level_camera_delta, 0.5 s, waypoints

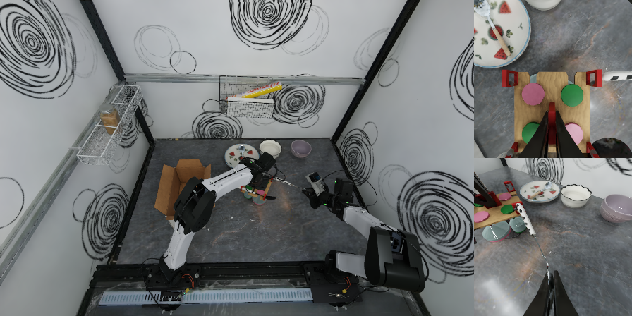R 330 786 463, -49 56 66, 80 0 60, 6. L 111 782 501, 17 90 40, 91 1 -40, 9. Camera 884, 2 77 64, 100 -2 0

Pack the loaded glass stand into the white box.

R457503521499502500494 L498500501500499500491
